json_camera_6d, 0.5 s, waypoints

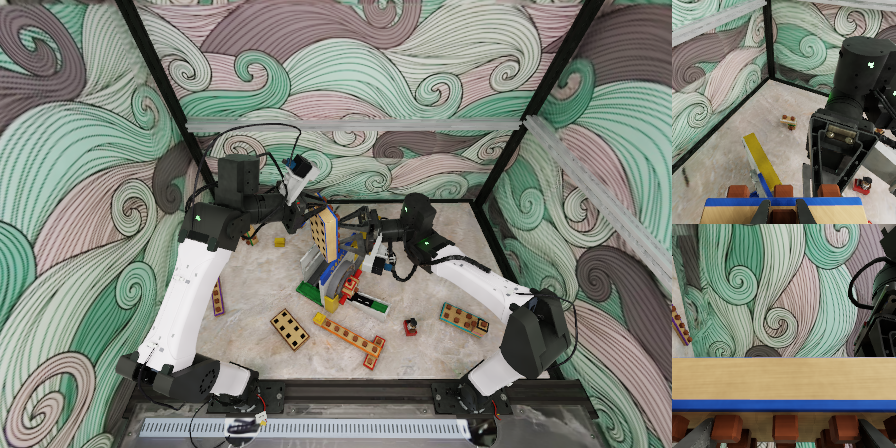R 11 25 656, -100 7 -5, -1 -64 -77, 77. L -36 -44 595, 82 -11 56, 48 67 -57, 14. Camera 876, -1 -65 -76
{"right": {"position": [0.011, 0.025, 0.656], "rotation": [0.089, 0.762, -0.642, -0.008, -0.644, -0.765], "gripper": 0.077}, "left": {"position": [-0.036, -0.044, 0.595], "rotation": [0.313, -0.735, -0.602, 0.482, 0.669, -0.566], "gripper": 0.014}}

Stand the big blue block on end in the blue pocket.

{"right": {"position": [0.010, 0.034, 0.669], "rotation": [0.092, 0.713, -0.695, -0.039, -0.695, -0.718], "gripper": 0.088}, "left": {"position": [-0.035, -0.051, 0.584], "rotation": [0.296, -0.710, -0.640, 0.472, 0.691, -0.548], "gripper": 0.000}}
